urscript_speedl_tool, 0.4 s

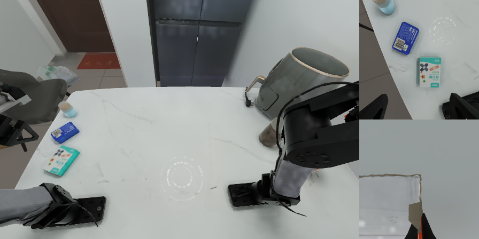R 687 230 28, 96 27 8, 8 0 -100, 2. L -460 389 224, 9 95 28, 96 -1 -27, 86. Camera 568, 3 80 60, 100 -4 0

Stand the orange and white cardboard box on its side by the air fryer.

speedl(in_tool([-0.162, -0.055, 0.091, 0.00, 0.00, 0.00]), a=5) # right
rq_move(255) # right
speedl(in_tool([0.000, 0.000, 0.000, 0.00, 0.00, 0.00]), a=5) # left
rq_move(15) # left
